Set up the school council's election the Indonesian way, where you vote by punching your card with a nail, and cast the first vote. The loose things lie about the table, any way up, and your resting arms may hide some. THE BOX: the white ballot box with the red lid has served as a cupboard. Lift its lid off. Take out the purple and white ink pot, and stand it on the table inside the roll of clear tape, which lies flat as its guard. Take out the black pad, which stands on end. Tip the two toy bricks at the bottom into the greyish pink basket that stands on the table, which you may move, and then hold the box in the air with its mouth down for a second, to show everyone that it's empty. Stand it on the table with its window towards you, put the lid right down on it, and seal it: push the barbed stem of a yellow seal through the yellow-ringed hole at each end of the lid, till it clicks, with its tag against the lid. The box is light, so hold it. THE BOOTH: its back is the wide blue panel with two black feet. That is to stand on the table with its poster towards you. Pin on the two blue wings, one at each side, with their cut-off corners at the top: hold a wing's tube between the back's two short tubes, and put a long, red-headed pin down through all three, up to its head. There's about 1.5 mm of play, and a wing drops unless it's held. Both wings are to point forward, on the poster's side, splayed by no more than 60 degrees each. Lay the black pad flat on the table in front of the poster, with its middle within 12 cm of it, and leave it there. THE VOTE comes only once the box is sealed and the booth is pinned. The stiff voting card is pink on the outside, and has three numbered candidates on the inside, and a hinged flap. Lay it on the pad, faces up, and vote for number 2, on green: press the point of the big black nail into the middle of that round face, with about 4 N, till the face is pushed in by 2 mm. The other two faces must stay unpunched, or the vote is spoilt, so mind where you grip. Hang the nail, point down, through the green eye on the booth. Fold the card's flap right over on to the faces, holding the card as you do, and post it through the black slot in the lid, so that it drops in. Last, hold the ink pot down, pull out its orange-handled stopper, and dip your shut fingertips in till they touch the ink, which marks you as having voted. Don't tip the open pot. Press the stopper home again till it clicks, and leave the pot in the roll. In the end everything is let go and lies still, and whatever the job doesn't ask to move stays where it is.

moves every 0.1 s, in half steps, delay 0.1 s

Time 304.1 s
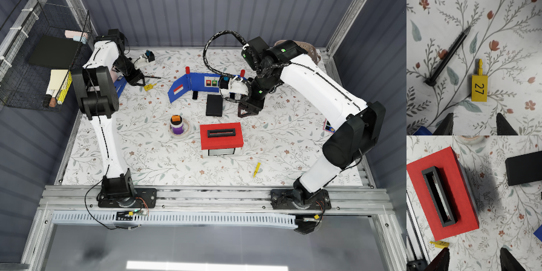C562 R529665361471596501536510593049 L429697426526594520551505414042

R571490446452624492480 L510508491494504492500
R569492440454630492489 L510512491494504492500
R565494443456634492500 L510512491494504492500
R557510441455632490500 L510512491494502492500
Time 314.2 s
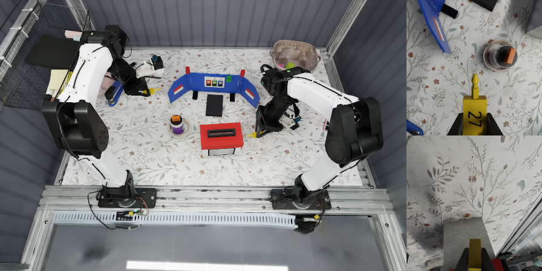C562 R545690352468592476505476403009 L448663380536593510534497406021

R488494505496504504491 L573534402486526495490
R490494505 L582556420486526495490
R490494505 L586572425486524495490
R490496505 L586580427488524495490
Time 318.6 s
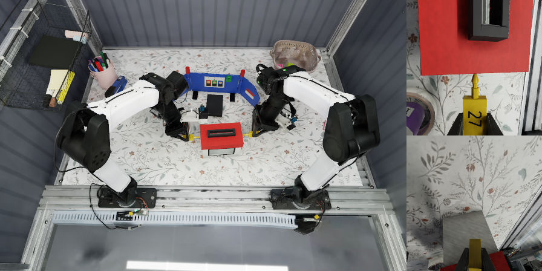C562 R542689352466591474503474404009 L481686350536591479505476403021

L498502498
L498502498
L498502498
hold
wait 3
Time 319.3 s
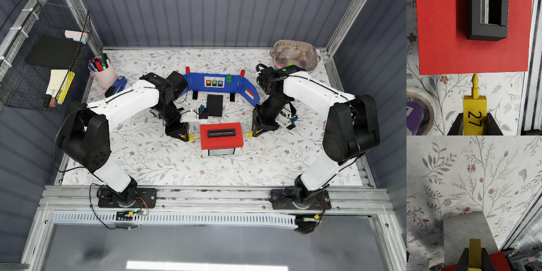C562 R542689352467591474502474404009 L481686350536591479505476403021

L498504500
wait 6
L500502502
R498500500
R496500498 L504502502
R494500498 L508502502
R492500500 L510500503
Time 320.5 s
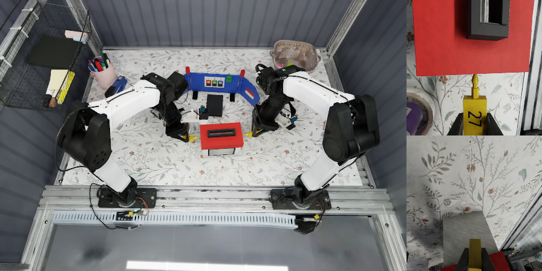C562 R542689352467591474503474404009 L481686349535591478505475403021

R490500501 L512498505
R490500503 L512498507
R490500503 L512498507
R492500504 L510498507
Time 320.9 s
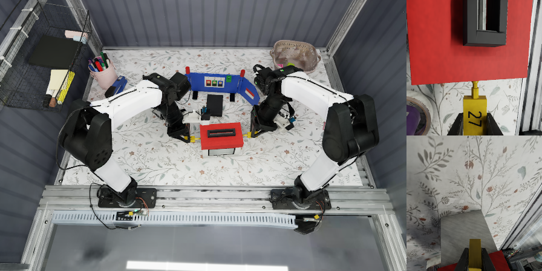C562 R541689352468591474503473404009 L482687349534591477505474404021

R490500505 L510498509
R492500504 L508498508
R492500504 L506498508
R494500504 L504498506
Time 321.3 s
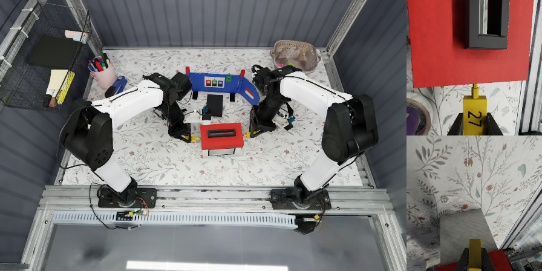C562 R540689352468591473503473404009 L483687349534591477506474404021

R496500506 L504498506
R496500506 L504498506
R496500506 L504498508
R496500506 L504498506
R496500504 L504498506
R496500504 L504498506
R496502504 L504498506
R496502506 L504498506
R498502506 L502498506
R498500504 L502500506
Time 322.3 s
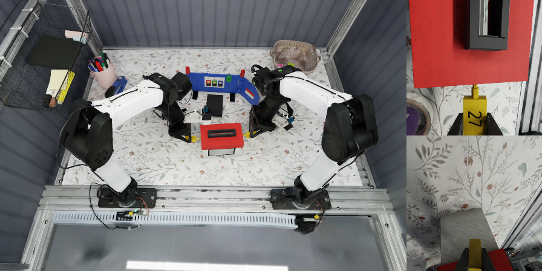C562 R539689352468591474502473404009 L483686349534591478506474404021

R498500504
R498500504
R498500504
R498500504
R498500504
hold
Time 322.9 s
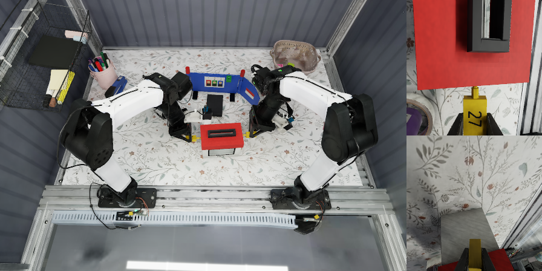C562 R539689352468591474502473404009 L483687349534591478506475403021

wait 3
R498500500 L502500500
R496500498 L504498500
R488500499 L512498499
R482500499 L518498499
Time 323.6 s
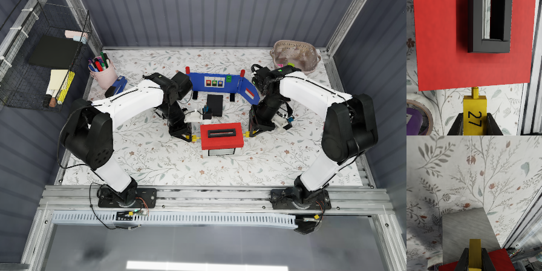C562 R539689352467591475502474403009 L483687350534591478506475403021

R478500499 L524500499
R478500499 L524500499
R482500501 L520500501
R478500499 L526500501
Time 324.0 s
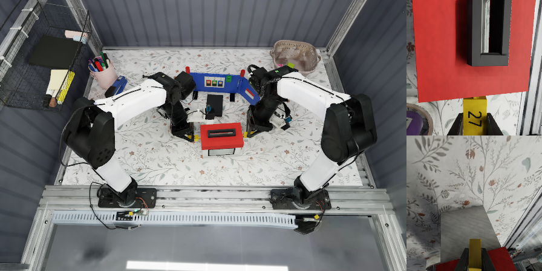C562 R537689352469592475502474403009 L485686350533592478506475403021

R474500499 L530500500500502498490
R472500499500500506491 L532500500
R472500501500498508491 L532502500
R474500501500500508491 L526502501
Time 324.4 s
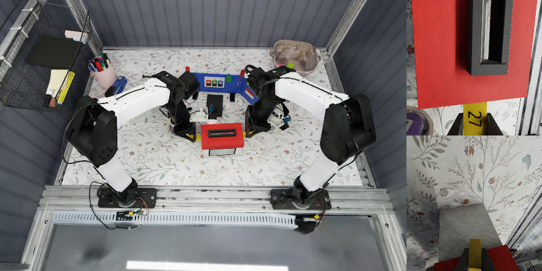C562 R536689352470592475502474403009 L487686350531592478506475403021

R474500501500500508491 L524502501
R476500501498500508491 L522502499
R476500501500498508491 L520502499
R476500501500498508491 L522502499500500494490
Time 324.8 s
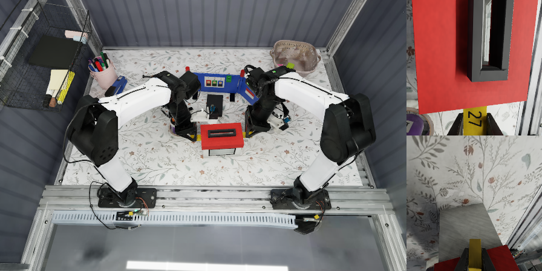C562 R536689352470592475501474403009 L487686350531593478506475403021

R476500501500498508491 L520502499500500494490
R476500501500498508491 L522502499500502494490
R476500501500498508491 L522502499502502494490
R476500501500498508491 L522502499502502494490
R480500501500498508491 L516502499502502494490
R486500503500498508491 L512502499502502494490
R492500502500498508491 L506502500502502494490
R496500502500498508491 L500502500502502494490
R502500502500500508491 L496502498502502494490
R502500500498500508491 L494502498500502494490
R506500500498498508491 L492502494500504494490
R510500495498498506491 L488502495500504494490
R510502493 L488502493
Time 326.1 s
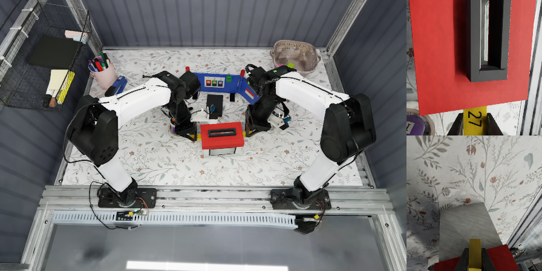C562 R536689353469592476501475403009 L488686350532592478505475403021

R508502492 L488502493
R507502490 L488502491
R507502490 L488502491
R507502490 L488502491
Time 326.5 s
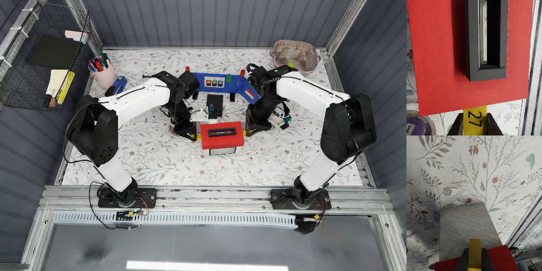C562 R536689353468592476501475403009 L488686350533592478504475403021

R507502490 L488500491
R507502490 L488502491
R505502490 L490500493
R506500492 L488500493
R504498494 L488500493
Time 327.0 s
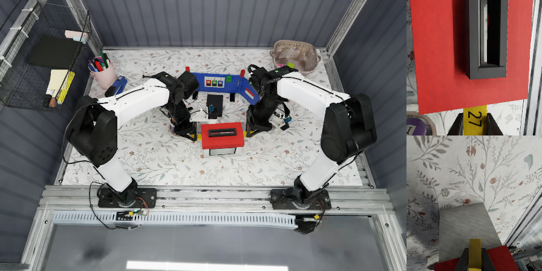C562 R537690352467591475502474403009 L488686350534591478503476403021

R504498496 L488500493
R504498496 L488500493
R504498496 L488500493
R504498496 L490500493
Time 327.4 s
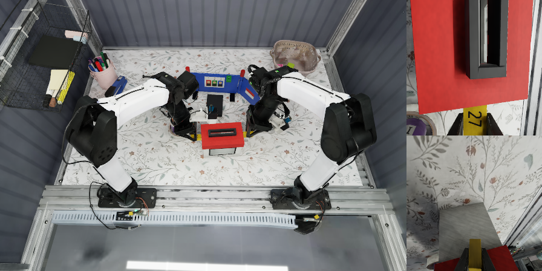C562 R536690352466591475502474404009 L487687350534591479503476403021

R506500496 L490500493
R506500496 L492500494
R506500496 L492500494
R506500498 L492500494
R508500498 L492500494
R506500498 L492500494
R508500498 L492500494
R508500498 L494500494
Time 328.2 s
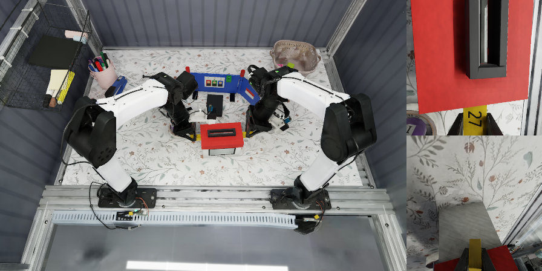C562 R536689352465590474503473404009 L487687350535591479503476403021

R508500498 L494500494
R508500498 L494500494
R508500498 L494500494
R502498498 L500500496
R496496498 L504498498
R496496498502500494519 L504500498498500502520
R498496500502500494519 L504500498498500500520
R498496502502502496515 L504498500498500500517
R496494502 L510498507
R494494500 L514498509
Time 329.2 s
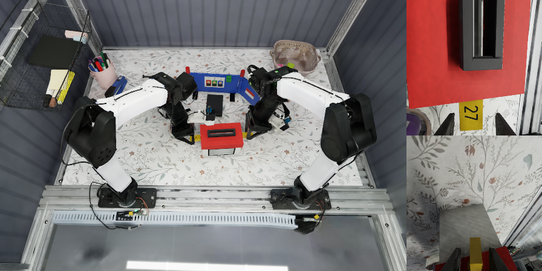C562 R536690352467591474502474404027 L485687349532592476504474404039

R494494500 L517498511504500496500
R498482504 L515486515506500494500
R500472508 L511476517506500494500
R509448514 L503452524506500494500
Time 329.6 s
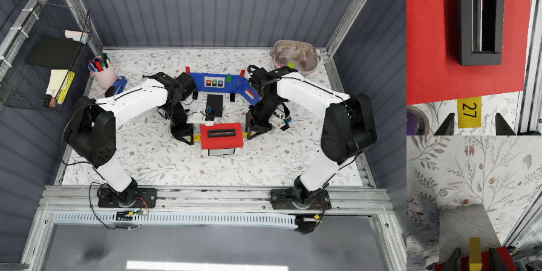C562 R537689352467591474502473404027 L484687348532592475505473404039

R513428521 L498428532508502492500
R517436519 L500432530508502492500
R514452507 L501448518506504494500
R510472495496496496500 L506468508504506496500
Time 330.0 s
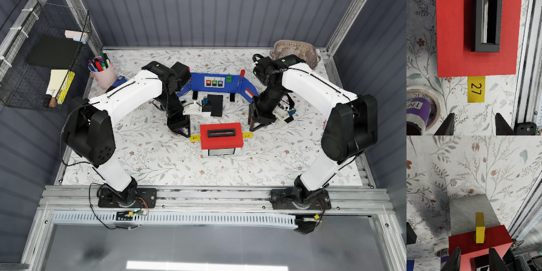C562 R538681355466591477501476403027 L482679352533592477506474404039

R504480496 L510476507504504496500
R518486507502500494500 L515482513506504494500
R533492514504504492500 L517486515508502494500
R574496534509510480500 L519490515508502492500
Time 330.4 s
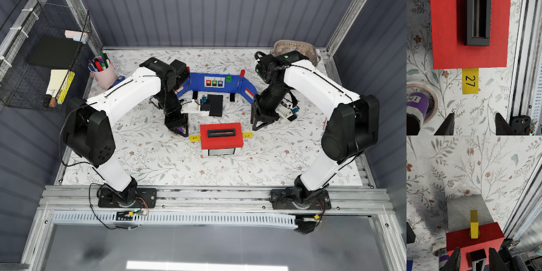C562 R541678355468591475501474403027 L481676351531592475505472404039

R607498551512514469500 L519490517508502492500
R634498567516518461500 L519490517508502492500
R644502577518518455500 L519490517508502492500
R652506572514516451540 L521490517508502492500
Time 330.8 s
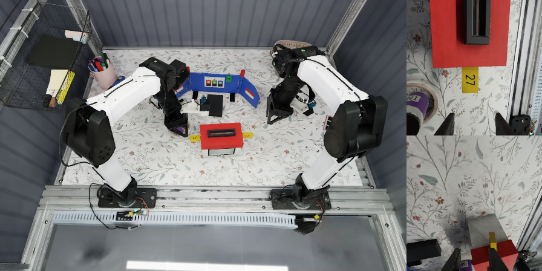C562 R557678362478596484487481403027 L480676351531592475505472404039

R656510568509516449540 L521490517508502492500
R663508556503516448540 L521490515508502492500
R667502548501516448524 L519492515508502492500
R664502536499514448514 L519492515508500494500
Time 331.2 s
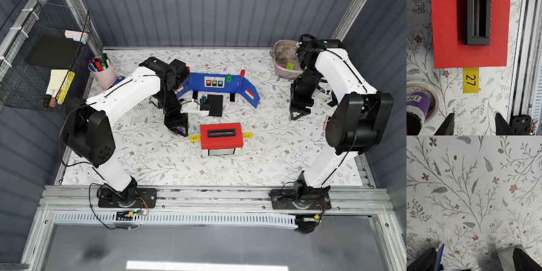C562 R582679371499600490471490405082 L481676351531592475505473404039

R661504524495514450500 L519492515506500494500
R651524522494512452500 L519492515506500494500
R644542531496512454500 L519492515506500494500
R620576536498510460500 L519494513506500494500
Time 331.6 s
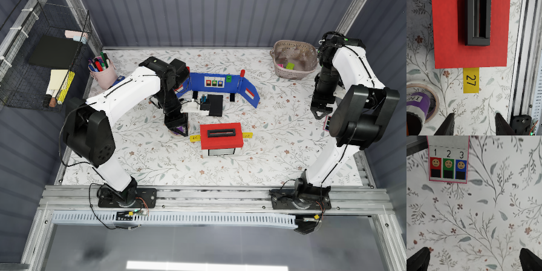C562 R606681373519597486459495409090 L481676352532592476504473404039

R602604539498508464500 L519494513506500494500
R574602532499504472500 L517496511506500494500
R556586531501502478500 L517496511506500494500
R535548528505500484500 L517496511504500494500
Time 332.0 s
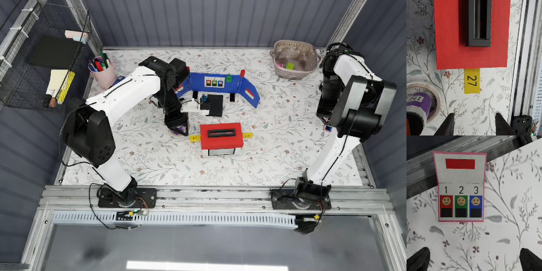C562 R620694374530593480454496412090 L481676352532592476504473404039

R525522525505498486500 L516496509504500494500
R517512519503498490500 L514496509504500494500
R513512511502498492500 L516496509504500494500
R510512509500500494500 L516496509504500494500
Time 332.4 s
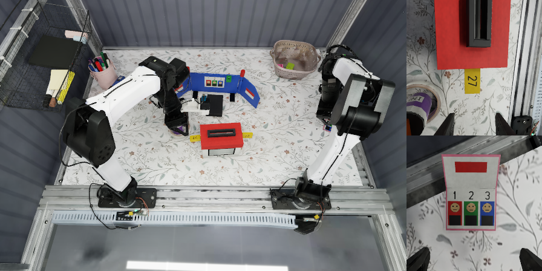C562 R622697377534592483453501412090 L481676352532592476504474404039

R508512508498500494500 L516496509504500494500
R508512508498500494500 L516496509504500494500
R508510508498500494500 L516496509504500494500
R508512508 L514496509504500494500
